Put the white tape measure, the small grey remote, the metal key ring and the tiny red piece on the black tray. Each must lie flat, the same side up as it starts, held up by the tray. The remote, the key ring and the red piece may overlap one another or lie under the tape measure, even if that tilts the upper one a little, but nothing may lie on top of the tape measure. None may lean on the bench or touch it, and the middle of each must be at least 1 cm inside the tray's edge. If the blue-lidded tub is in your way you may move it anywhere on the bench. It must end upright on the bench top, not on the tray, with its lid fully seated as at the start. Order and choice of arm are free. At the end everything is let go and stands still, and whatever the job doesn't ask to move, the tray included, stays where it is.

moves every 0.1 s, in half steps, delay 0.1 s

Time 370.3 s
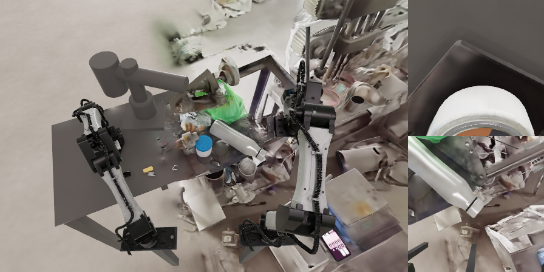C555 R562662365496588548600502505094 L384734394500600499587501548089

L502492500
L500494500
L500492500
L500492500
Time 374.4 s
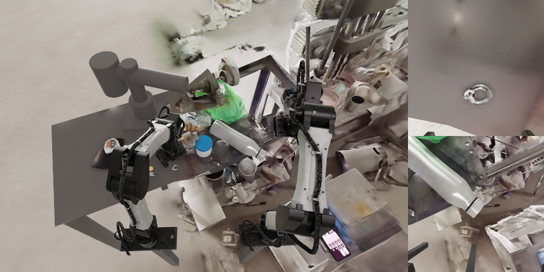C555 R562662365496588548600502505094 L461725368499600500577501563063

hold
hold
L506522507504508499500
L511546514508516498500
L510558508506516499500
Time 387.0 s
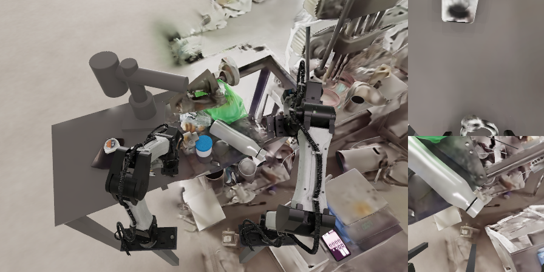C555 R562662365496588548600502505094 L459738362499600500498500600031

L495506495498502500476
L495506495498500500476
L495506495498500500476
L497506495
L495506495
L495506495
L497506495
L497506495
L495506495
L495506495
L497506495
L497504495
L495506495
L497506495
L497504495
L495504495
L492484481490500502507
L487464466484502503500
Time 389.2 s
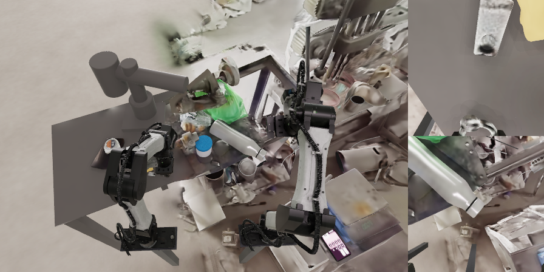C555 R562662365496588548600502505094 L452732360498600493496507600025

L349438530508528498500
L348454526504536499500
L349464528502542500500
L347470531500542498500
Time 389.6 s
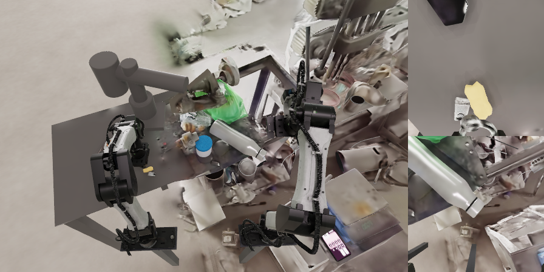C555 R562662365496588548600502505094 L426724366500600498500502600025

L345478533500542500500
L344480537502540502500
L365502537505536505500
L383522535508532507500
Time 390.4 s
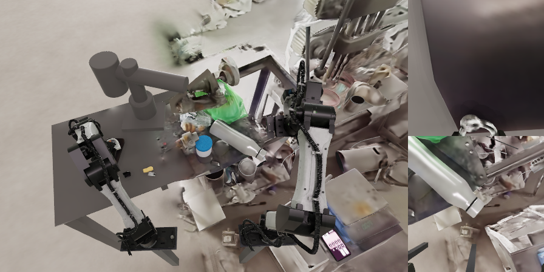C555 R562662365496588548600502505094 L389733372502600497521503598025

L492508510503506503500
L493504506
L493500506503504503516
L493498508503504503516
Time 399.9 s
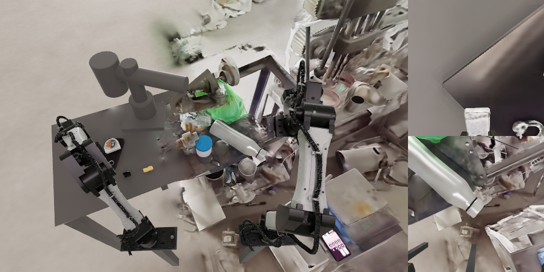C555 R562662365496588548600502505094 L374729369490599507579504561014

L503524524507512496500
L510516518507508494500
L512512516507506494500
L512506516507504494515
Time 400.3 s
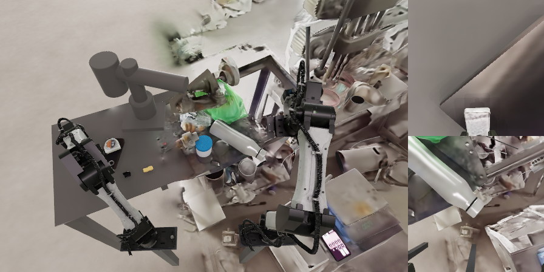C555 R562662365496588548600502505094 L373733370490599508583504556014

L512504516507504494515
L510502516507502494510
L510502516507502494500
L509502514505502495500
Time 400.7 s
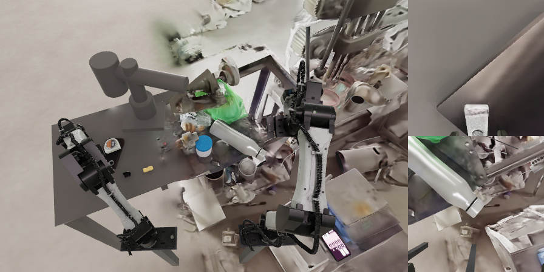C555 R562662365496588548600502505094 L373734371490599508583503556028

L506502511
L504500507
L499498506
L499496504
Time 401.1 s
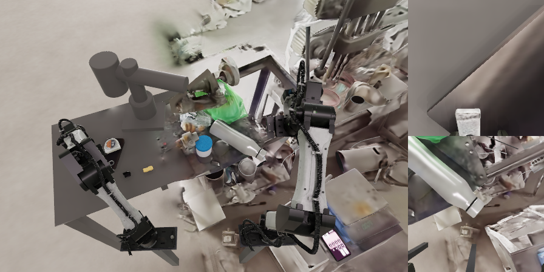C555 R562662365496588548600502505094 L374734372493599510583501555028

L497496503
L497496503
L497494503
L497494503
L497494503
L497496503
L497496503
L498496500
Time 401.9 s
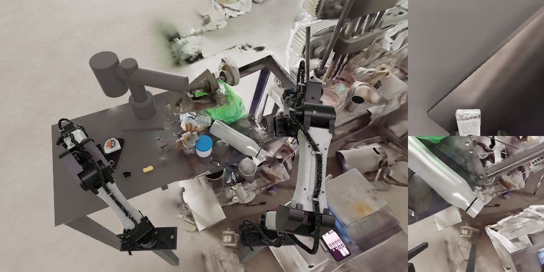C555 R562662365496588548600502505094 L374734372493599510583500555029

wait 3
L508482488497500497500
L516464478493500495500
L538432494495504497500
L561404509498510498500
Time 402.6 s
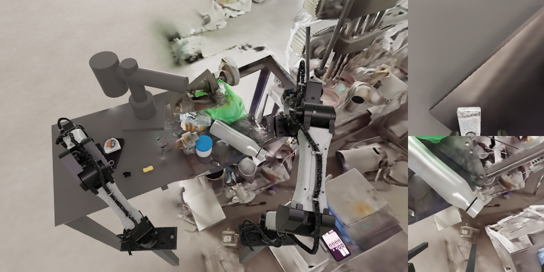C555 R562662365496588548600502505094 L374733372493599510583500555029

L594402545505518503500
L618410575510524508500
L638438581509530506510
L641462574507530505510
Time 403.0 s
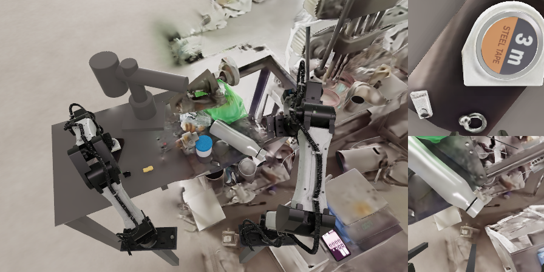C555 R562662365496588548600502505094 L388722382494599513590500544031

L641472556507530505511
L639472548507528505506
L644472535509528504507
L648470524511528506500
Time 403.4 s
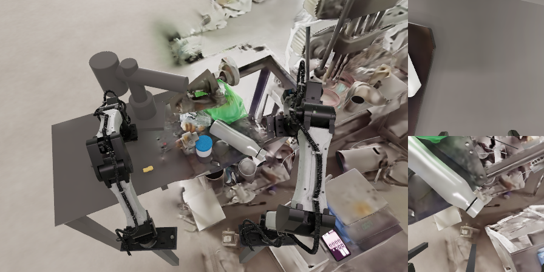C555 R562662365496588548600502505094 L413722393497599515597499524044

L640476515511524506500
L631484511513520503500
L600504509511512504500
L573518509509506504500
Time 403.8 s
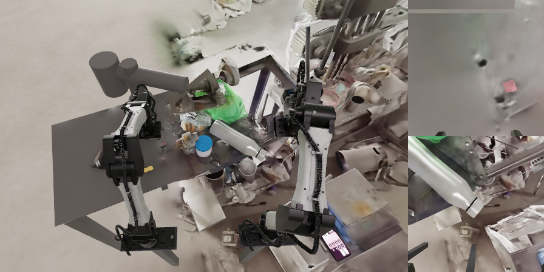C555 R562662365496588548600502505094 L439721397500598518600499505047

L535524503505498503500
L510530498501494504500
L494528493499494504500
L492526490497494505500
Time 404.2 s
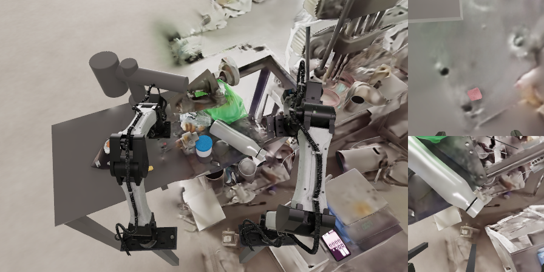C555 R562662365496588548600502505094 L447722399501598521600498502047

L492522490497496505500
L492520490497496505500
L492520490497496505500
L492522490497496505500
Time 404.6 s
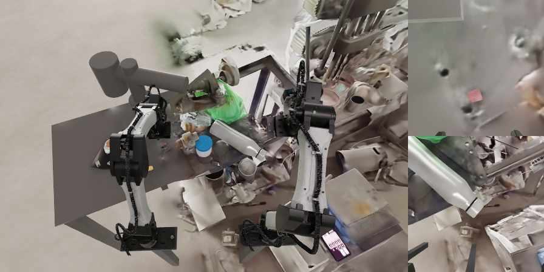C555 R562662365496588548600502505094 L447723399501598521600498503047

L494516491
L495508497
hold
hold
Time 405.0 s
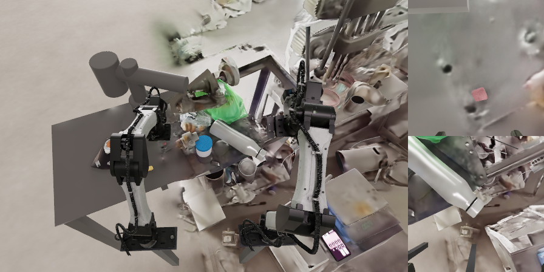C555 R562662365496588548600502505094 L446725398499598520600500504047

hold
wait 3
L504514509502504500500
L507528521506508499500
L507546525504510499500
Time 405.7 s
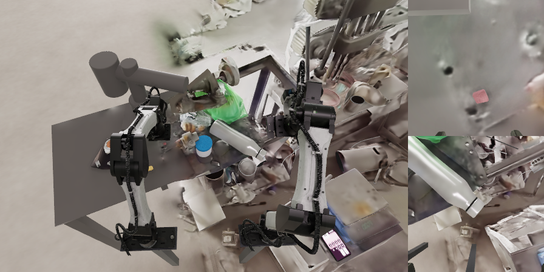C555 R562662365496588548600502505094 L446726398499598521600500504047

L507554523504512499500
L506544517502510500500
L507532513502508500500
L506520511502508498500
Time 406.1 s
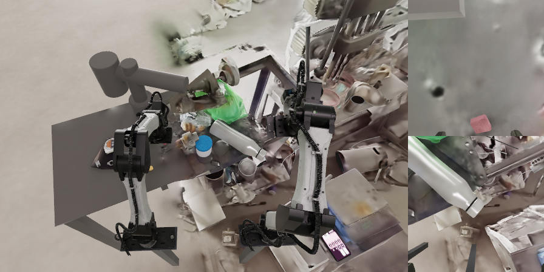C555 R562662365496588548600502505094 L446735400499598520600501502047

L506516507502506498500
L505510503500506498500
L504506501500506498500
L504502501500506498500
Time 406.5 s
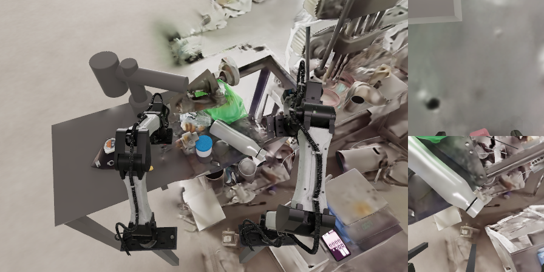C555 R562662365496588548600502505094 L446737401499598520600501502047

L505500503
L504500501
L505500503
L503498503
L502498502
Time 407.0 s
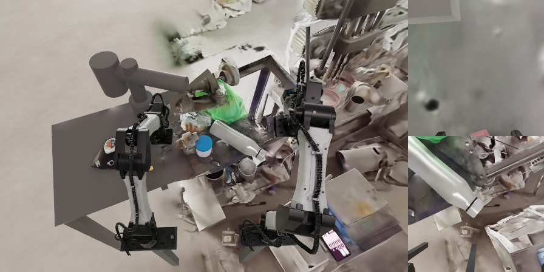C555 R562662365496588548600502505094 L446737401499598520600501501047

L502498502
hold
hold
hold
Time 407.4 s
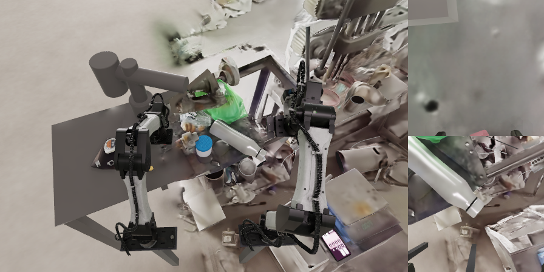C555 R562662365496588548600502505094 L446737401499598520600501499047

L504498501
L504500501
L502502502
L500502502502500500460
L500502502502500500460
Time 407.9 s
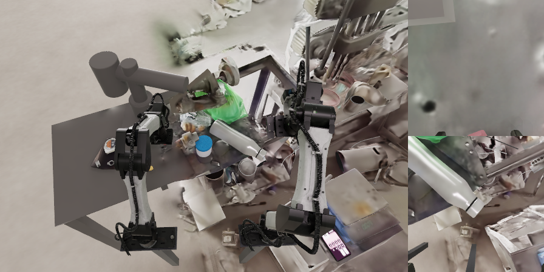C555 R562662365496588548600502505094 L446737401500598520600500499037

L498502500500500502473
L498502500500498502486
L498502500500498502486
L498502500500500502486
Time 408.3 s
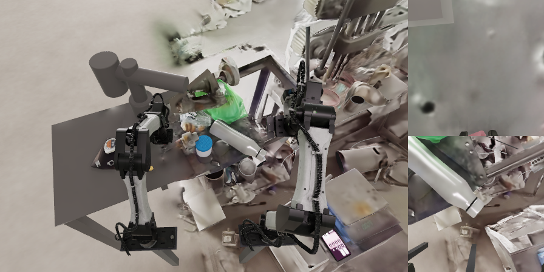C555 R562662365496588548600502505094 L446737401500598520600500499015

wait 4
L499482486496500501507
L498464470492500500500
L472430457492500500500
L446394446494500499500
L402382443502500498500
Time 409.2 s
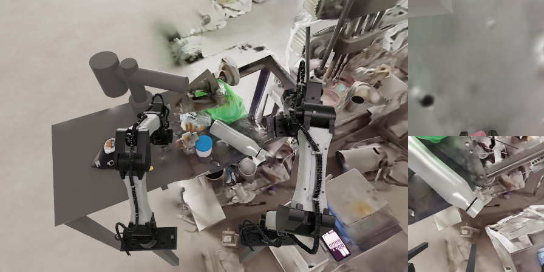C555 R562662365496588548600502505094 L445736398500599517600500498015

L364384449507500496500
L347412443507502496500
L352444431501506496500
L360456428497512495500
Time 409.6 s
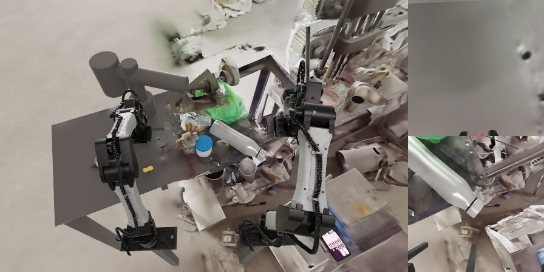C555 R562662365496588548600502505094 L422723393498598521600501504015

L366458426499514494500
L360458440503514497500
L352460460511514502500
L374496484511514504500
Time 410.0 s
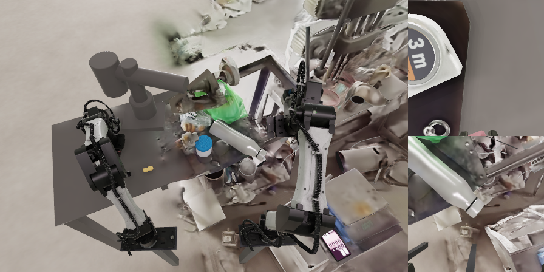C555 R562662365496588548600502505094 L395721382498598519600501505015

L399540497507514503500
L450564507504514499500
L479560519506512499500
L497534517508510498500
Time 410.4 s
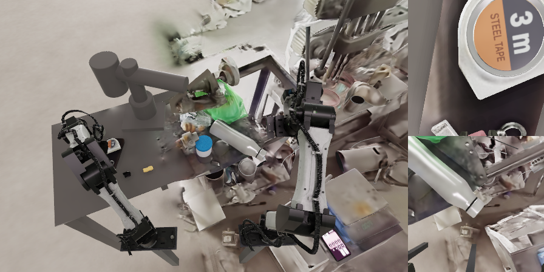C555 R562662365496588548600502505094 L379729379498598518600502503015

L508524507503506495500
L513514501501504494500
L512508499501502494500
L512502499503502493514
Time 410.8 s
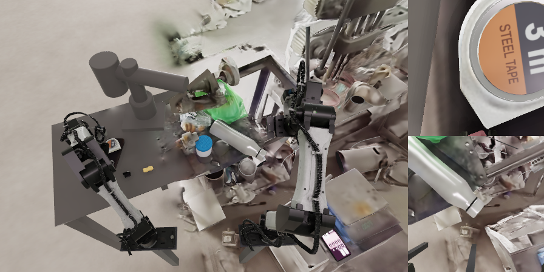C555 R562662365496588548600502505094 L378734380498598519600502501015

L512500499503502493514
L514500497501502494509
L514500497501502494500
L512500497
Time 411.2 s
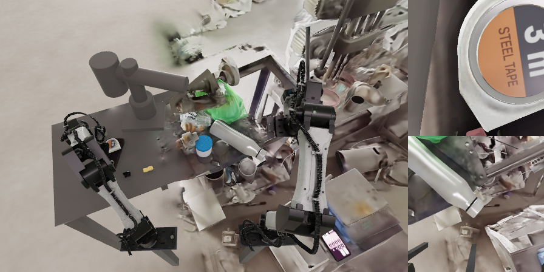C555 R562662365496588548600502505094 L378734380498598520600502500028

L509498496
L505496497
L503496497
L502496498
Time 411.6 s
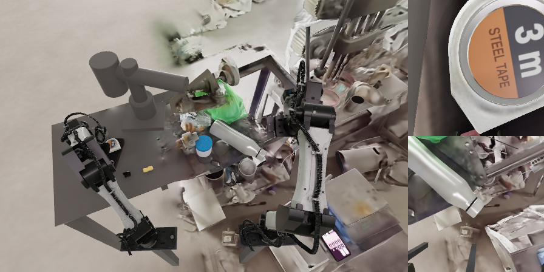C555 R562662365496588548600502505094 L379734380500598521600500500028

L500496498
L500496498
L500496498
L500496498
L500496498
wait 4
L498496500
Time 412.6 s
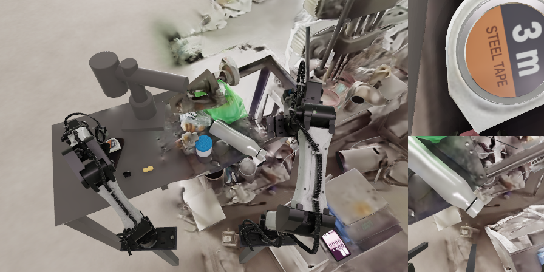C555 R562662365496588548600502505094 L380734380501598520600499500028

L508478490496500499500
L516460478491500494500
L525414482493500495500
L528368496
L550352516506500509532
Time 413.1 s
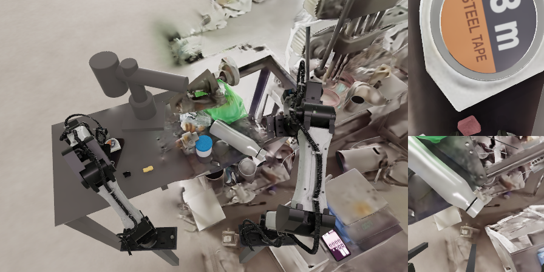C555 R562662365496588548600502505094 L383731377505599515600495500028

L577360525511500512532
L592404517506498509540
L584440513503494505526
L558472502501490504523
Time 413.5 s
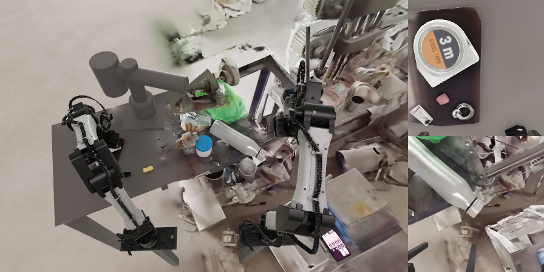C555 R562662365496588548600502505094 L395711382502598521600499494077

L540488494498488502510
L519494492497488503505
L503492495499490504500
L497490497499492506500
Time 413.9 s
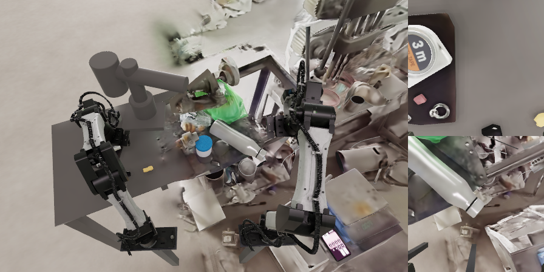C555 R562662365496588548600502505094 L402710382503598521600497496093

L495490497501494506500
L495490497501494506500
L495490497501494506500
L496490499501496506500
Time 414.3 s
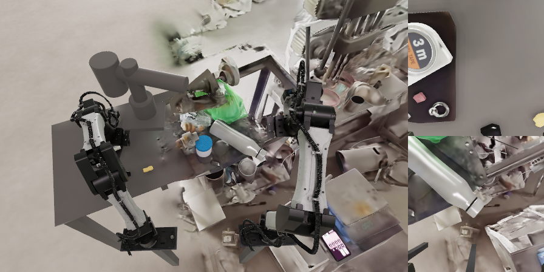C555 R562662365496588548600502505094 L402709382502598520600498498093

L498494498
hold
hold
hold
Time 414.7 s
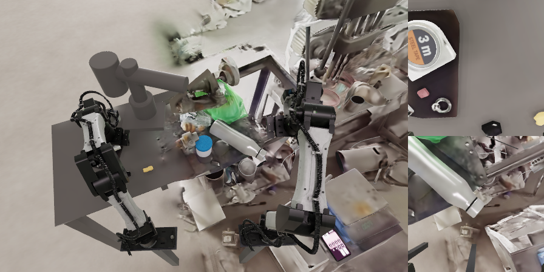C555 R562662365496588548600502505094 L402708381500598520600500499093

L499500504
hold
hold
hold
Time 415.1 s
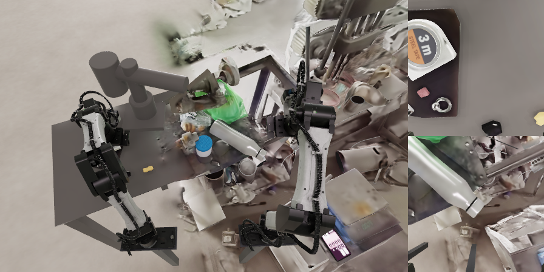C555 R562662365496588548600502505094 L402708381500598520600500500093

hold
hold
hold
hold
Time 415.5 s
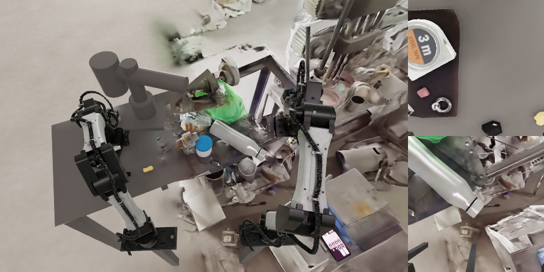C555 R562662365496588548600502505094 L402708381500598520600500499093

hold
hold
hold
hold
